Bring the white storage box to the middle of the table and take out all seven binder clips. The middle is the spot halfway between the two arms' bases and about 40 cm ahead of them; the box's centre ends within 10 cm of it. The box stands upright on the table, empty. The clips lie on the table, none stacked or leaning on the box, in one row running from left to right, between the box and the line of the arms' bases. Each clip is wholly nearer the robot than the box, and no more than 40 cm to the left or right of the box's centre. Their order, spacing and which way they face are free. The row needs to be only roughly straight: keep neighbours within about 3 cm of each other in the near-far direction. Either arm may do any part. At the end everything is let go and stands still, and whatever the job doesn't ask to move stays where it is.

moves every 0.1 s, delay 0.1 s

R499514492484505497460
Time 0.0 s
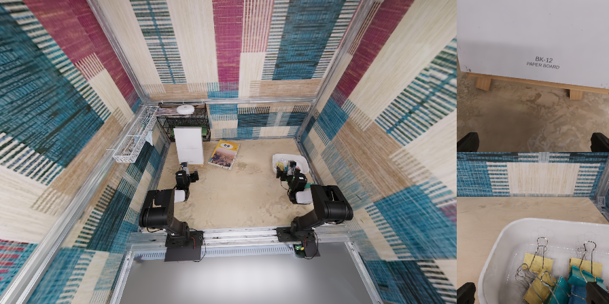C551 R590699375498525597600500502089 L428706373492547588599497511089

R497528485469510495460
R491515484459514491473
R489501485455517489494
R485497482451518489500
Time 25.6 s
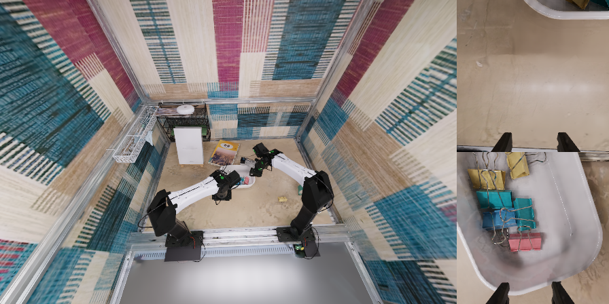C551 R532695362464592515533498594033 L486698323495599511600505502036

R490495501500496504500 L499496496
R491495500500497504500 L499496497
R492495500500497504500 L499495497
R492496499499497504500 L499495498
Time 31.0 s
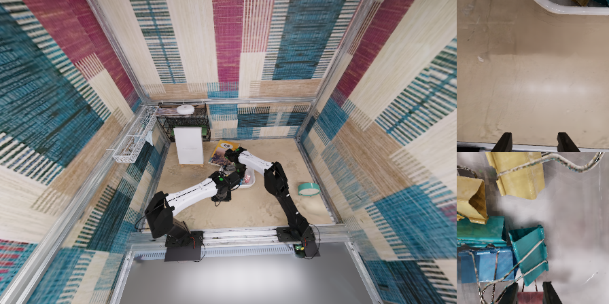C551 R518714364514599498528498596019 L486697321495599512600504505036

R509445502508500526490
R498428511517499545490
R503422510524509552490
R509423509527519550490
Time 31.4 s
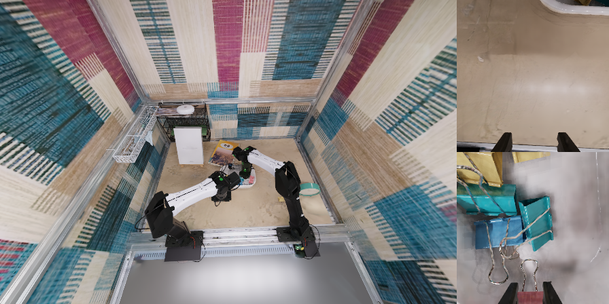C551 R524706362496600501532501595019 L486697321495599512600504505036

R523446489520534535490 L502499510500502500536
R532465472511545523490 L505499520500503500536
R537479468507553513490 L510497538500506501519
R542484469508558506490 L511497552500509501500
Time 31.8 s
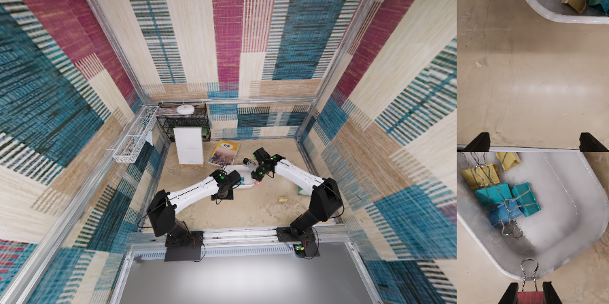C551 R537694353472593523562499579019 L487697325495599513600504504071

R540486471509559504490 L514496561501510501500
R541487471509560504490 L513496563501511502500
R543489468508557503490 L513496562500511502500
R547492463506554502490 L512496561499510503500
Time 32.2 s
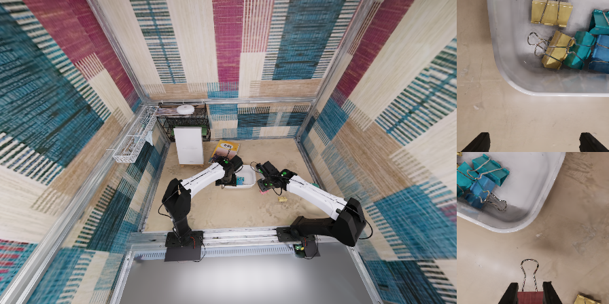C551 R546693341485592537590498544019 L492695343496599514600505499071

R538494468504537501490 L510501557499508502500
R529494476503523501490 L509505553498507502500
R518493489503512500490 L503513533498505502500
R511492496504505499490 L500518518497504502500
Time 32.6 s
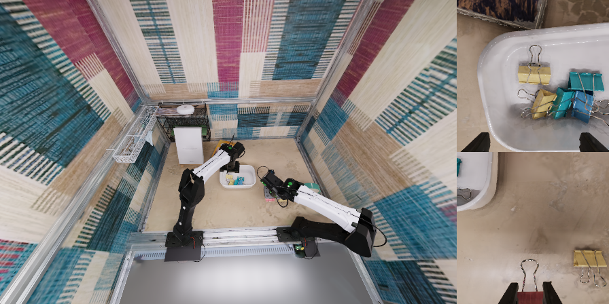C551 R555693330499591542600498507019 L497694365496598517600505493071

R507492500504502499490 L497515502497503502500
R506492501504501500490 L499509500
R506491502504501500490 L499507500
R505491502504501500490 L498507499
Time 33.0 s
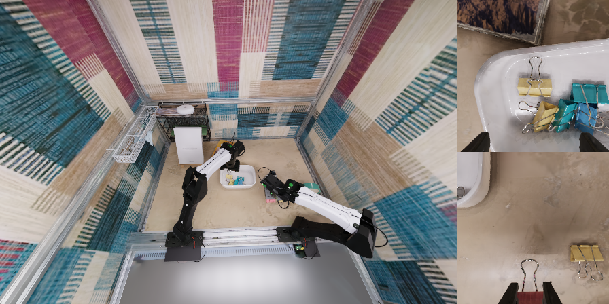C551 R557693328501591542600497503019 L497697369495599516599507490071

R504492502503501500490 L498507499
R503495502 L498507499
R501496502 L498506499
R500497502 L498505499
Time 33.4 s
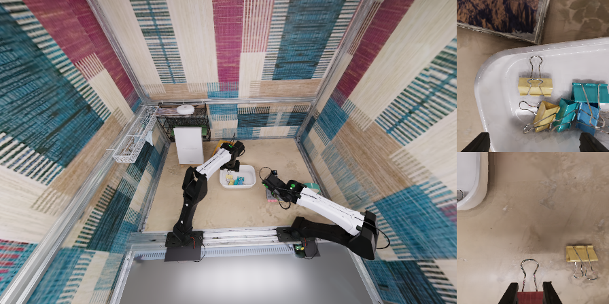C551 R558692328502590544600496503019 L497698369495599516599507489071

R499497501 L499504499
R498497501 L500503500
R498497501 L502501500
R498497502
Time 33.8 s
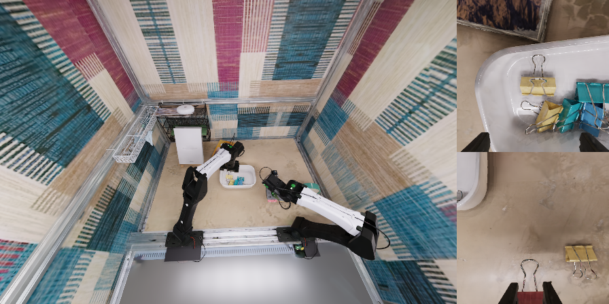C551 R558692328502590544600496502019 L497699369494599514599508489071

R499497502
R499498501
hold
hold
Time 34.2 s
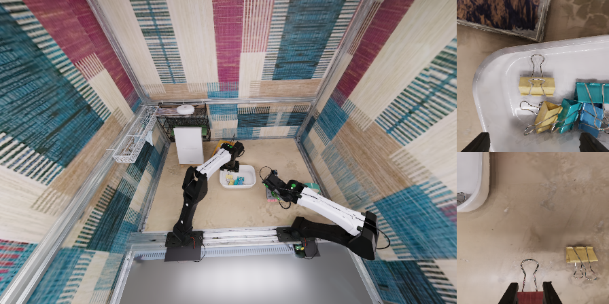C551 R558691329502589545600497502019 L497699369495599514599507489071

hold
L502506503
L503514506
L504527510502500499500
L504538513502501498500
L501544511
L500542511501501499500
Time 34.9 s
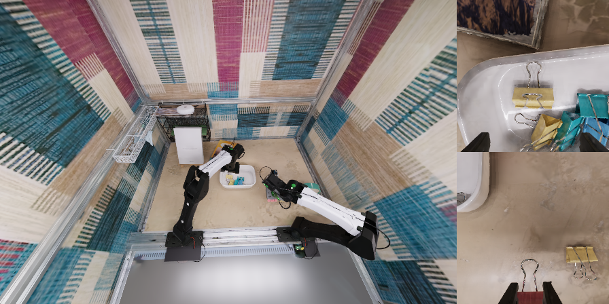C551 R558691329502589545600497502019 L498707371495599515599507489071

R496506503503500503490 L500534508501501500500
R492512506507499506490 L500526506501501500500
R490524508513499510490 L500519504
R490534509516499513490 L498516503
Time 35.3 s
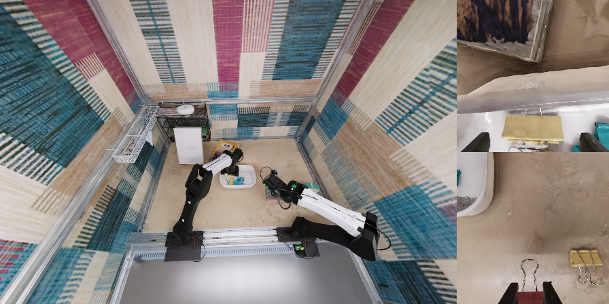C551 R557693330498588548600501502019 L497718372495599514599507488071

R492540507514499510490 L498511503
R493540507511499507490 L498508502
R495534504506499503490 L498505501
R499531501502499500490 L498504500
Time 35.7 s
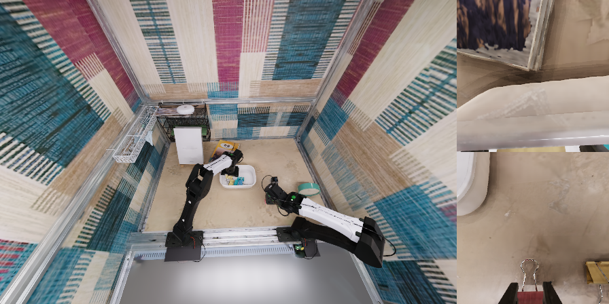C551 R558705329493583555600507503019 L497721373496599515599506488071

R500525500 L497504499
R501523499500499499490 L497503499
R501516499 L497502499
R500511500
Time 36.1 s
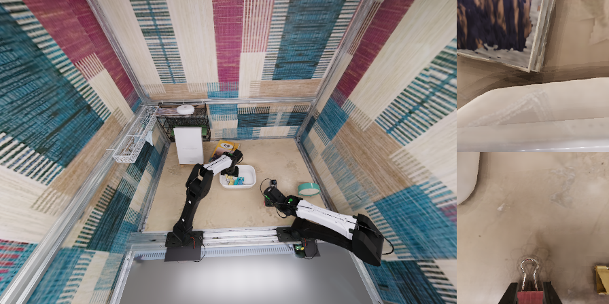C551 R558713329493583556600506504019 L497721373495599515599506488071

R500508499
R501508498
R502509497
R502509497
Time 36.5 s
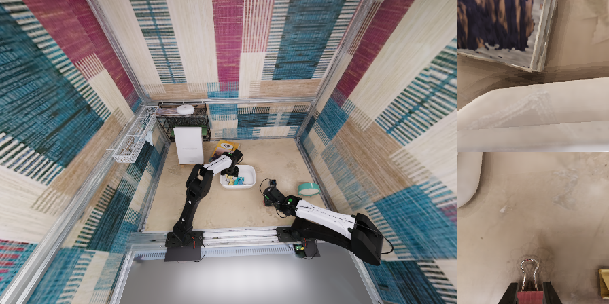C551 R557713329492582556600507504019 L497722373495599515599506488071

R502508498
R502506498
R503506497
R503506496
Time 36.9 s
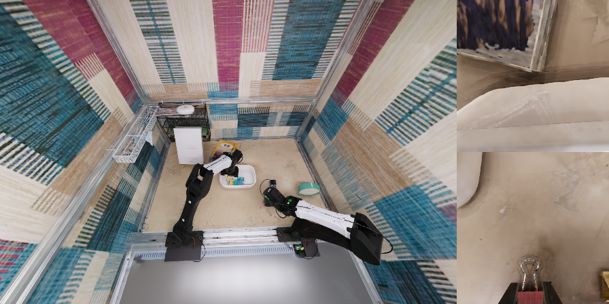C551 R557713330492582557600507504019 L497722373495599515599507488071

R503506496
R503506496498500498490
R503506495498500498515 L500500500499499500464
R503505496498500498515 L500500500499499500464
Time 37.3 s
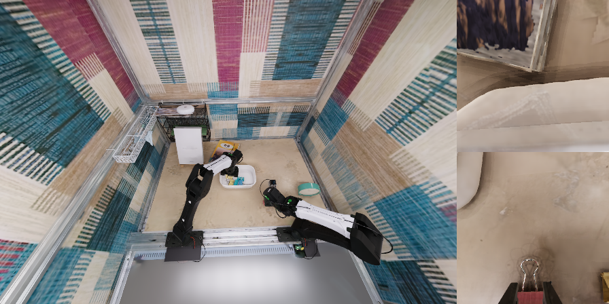C551 R557713330492581558600507504020 L497722373495599515599507488063

R503504496498500498512 L500500500500499500481
L501500501500500500487
R498497501 L501500501500500500487
R498497501 L501500501500500500487
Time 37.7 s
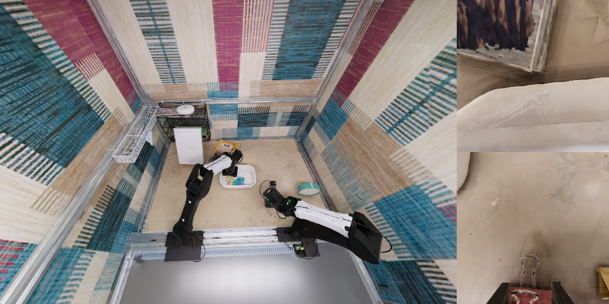C551 R559716329494583555600504504033 L497722373495599515599507488049

R498495501 L501498501
R498493502 L501496501
R498495502 L500487499
R497496503 L498478498499500501490
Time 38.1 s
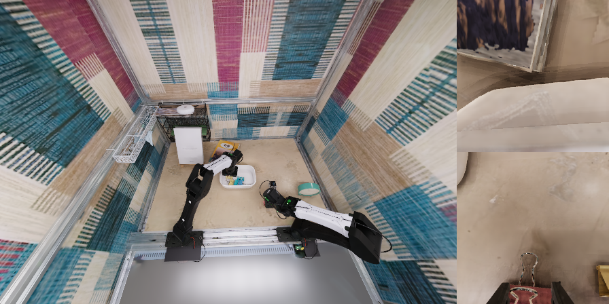C551 R559716328494584555600503505033 L497722373495599514599507488049

R497495504502501502500 L496463495498500501490
R497495504502501502500 L495451493497500502490
R501486500500501500500 L495438487499499501490
R506477495498501498500 L495429482500498499490
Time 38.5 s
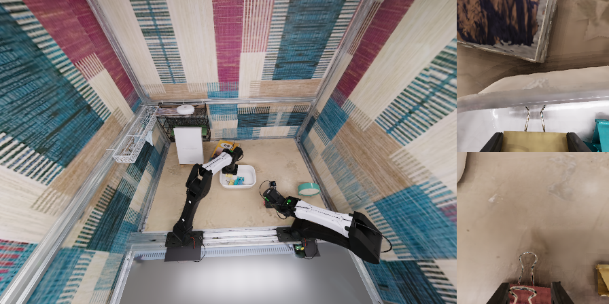C551 R559716328495584555600503505033 L496716373494599512599508488049

R501456503497501498500 L493440463502495497490
R496441510497501499500 L492449449505492495490
R480449527491501503539 L489464432505491495490
R468466537485501506539 L491477428505490495490
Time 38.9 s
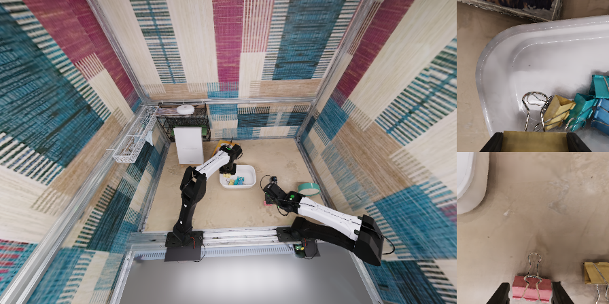C551 R557701331494584555600505504042 L492702362492599510599509492049

R461488539476502504521 L491486431505489495490
R456501534470502501500 L489490434505488495490
R450500531468503501500 L490490439505489495490
R447493531469505502500 L490490442505491495490
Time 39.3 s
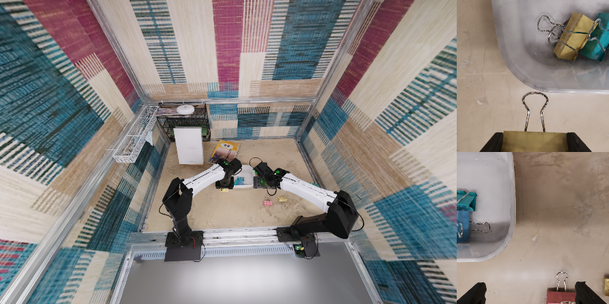C551 R544697345497594535600504498071 L488700337492599509600508499049

R442496533473506503500 L493490456505494495490
R441501531476506502500 L493492467505497496490
R455511522484505502500 L496492484504497497490
R468517515491504503500 L498493493504498498490
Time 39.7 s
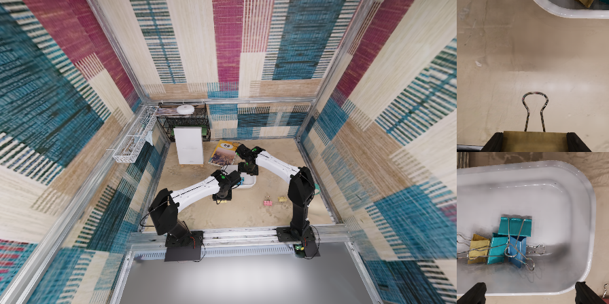C551 R524695361494598517600507493071 L486699323494599510600506503049

R488514500494502502500 L499493498504498498490
R493506498496501502500 L499493499504499498490
R495501499498501502500 L499494498503500498490
R495501499 L499493498503500498490
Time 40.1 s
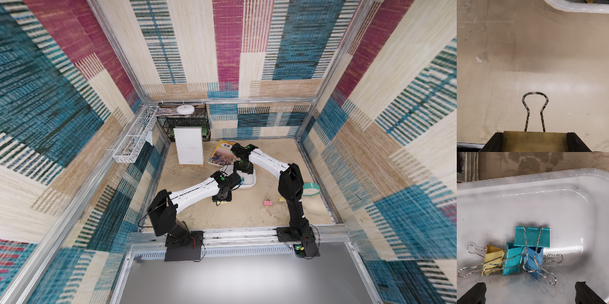C551 R518699365494599511599507490071 L486699322494599510600506505049

R496501499 L499494498503500498490
R496501499 L499495499
R497501500
R498502500
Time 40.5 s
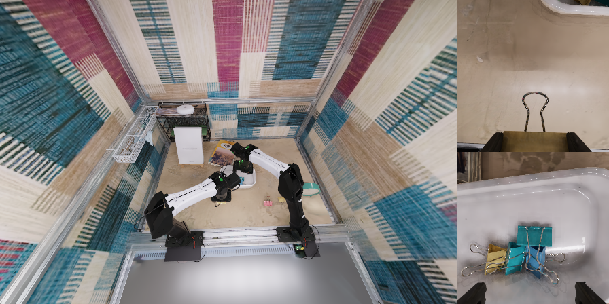C551 R517699365493599511599509489071 L486697321496599513600504505049

R499502499
R501502499
hold
hold
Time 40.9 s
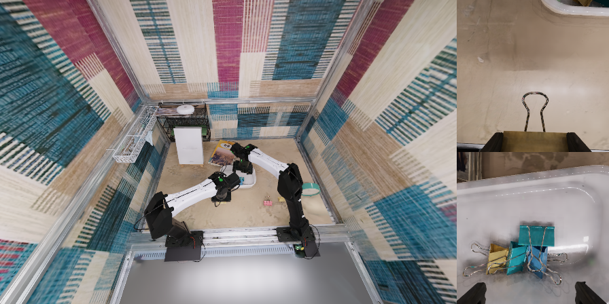C551 R516699364492599509599509489071 L486697321495599514600504505049

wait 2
R499510503501501501500
R498520507502503502500
R497537508502503502500
R496550510502504502500
R498551507501503501500
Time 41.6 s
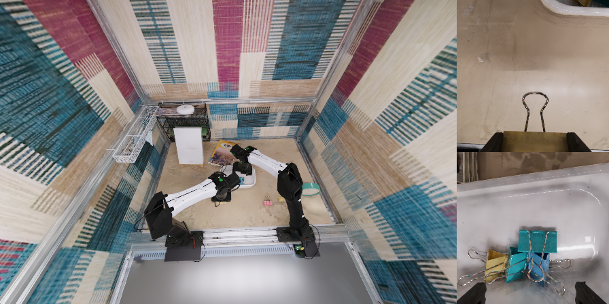C551 R516705365492599510599509488071 L486697321496599514600504505049

R500546504500502500500
R501533503
R501525504500501500500
R502516504
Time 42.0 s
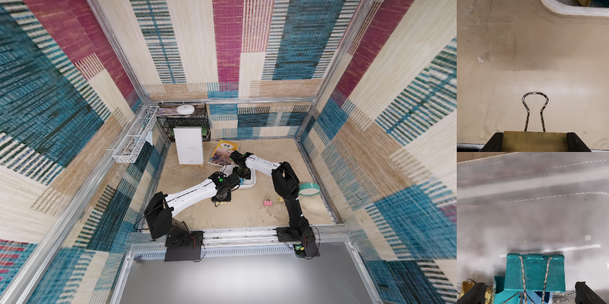C551 R516717365493599508599508487071 L486697321496599514600504505049

R503511502
R503507501
R503505500
R504505500
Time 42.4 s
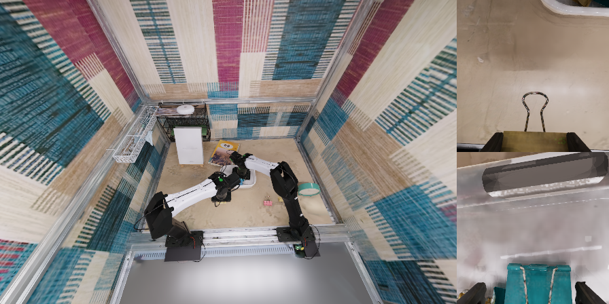C551 R515720365493599509599508487071 L486697321496599514600504505049

R504505500
R504504499500501500464
R504501499500501500464
R503499500500501500480 L502509502502500500490
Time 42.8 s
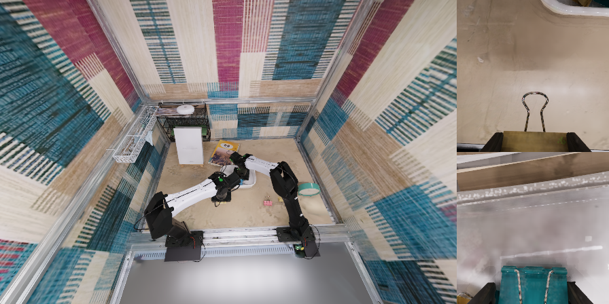C551 R515721365493599509599508486052 L486697321496599514600504505049

R502498501500501500487 L505516504505500499490
R502498501501500500487 L508529507510499498490
R502498501501500500487 L512535511515498497490
R501493508512501499490 L511539511514498497490
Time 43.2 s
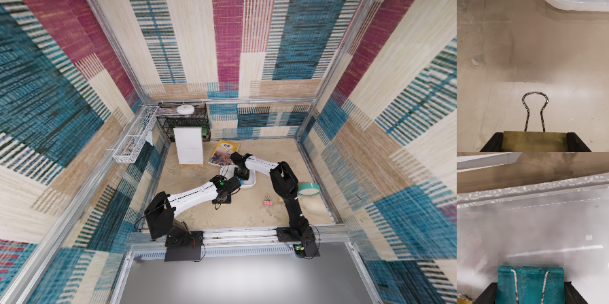C551 R515721365492599508599509486049 L486704320495598517600505504049

R499487516523502498490 L510539510511497498490
R500483519532502496490 L505533508506497499490
R501479522538503493490 L500528505503497501490
R502482522534503494490 L500519505502498500490
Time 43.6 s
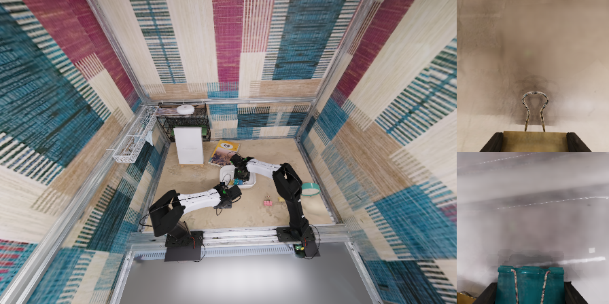C551 R515719365493597522599510488049 L486717320493597523600506505049

R504486521529503495490 L500515504
R505490524521502496490 L501509504
R507493526515502496490 L501505504
R508494527510501496490 L501502505502499500514
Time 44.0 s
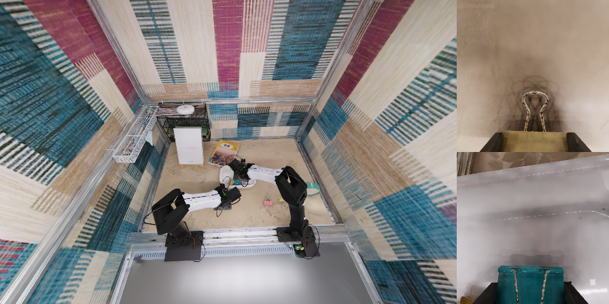C551 R515718367495591542599510490050 L485721320493597524600506505049

R507495527507501497490 L500502504501499501514
R506488521504500497490 L499502503501499501511
R505481515503500496490 L498502502
R508474504494499495490 L493489499499499503500
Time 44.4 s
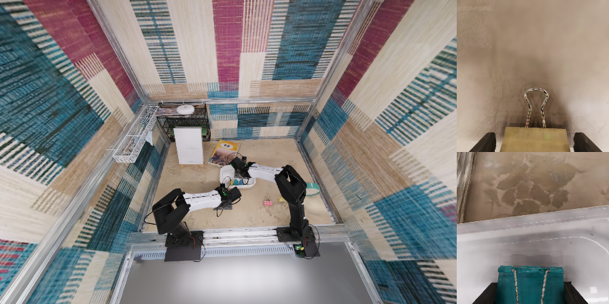C551 R517717372498589546599509489050 L486721320493597524600506505062

R510468495485498495490 L487477495497499506500
R511455484467498499490 L487453495496497506478
R513450472451498502490 L490432498497495504478
R521460467464496503490 L492427514497478494488
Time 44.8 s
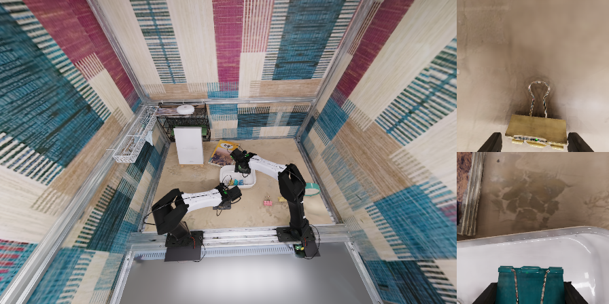C551 R518705375498594533599507487050 L484715320488597522599511506047

R531475458480493502490 L488434527496462488500
R537492434492490498490 L487455538493451485500
R528486431503488500490 L494470541492450482500
R518480430509488502490 L505483540489451482500
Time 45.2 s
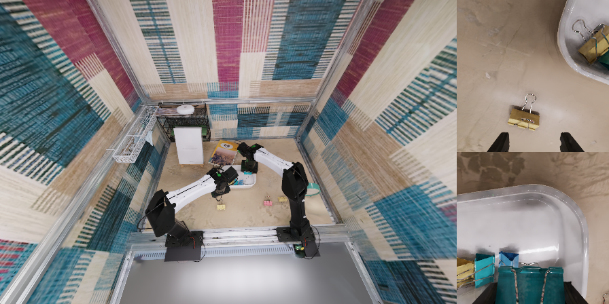C551 R530702363499600508599502487049 L482695333494598521591497541041

R511481431511488502490 L511489540488450482500
R504487435511491501490 L524489544489453483500
R501493438509495500490 L532488548490455483500
R497494454508497500490 L530498535492471488500
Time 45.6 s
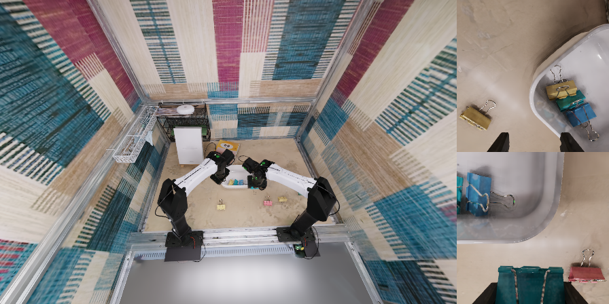C551 R535699337498599512600502501049 L486692351501599514559489580041

R496493468507498500490 L522509519493486492500
R497492487507501501490 L509510500493495496500
R499492497506502501490 L506503497496498496500
R501492502505502501490 L505497497497499496500
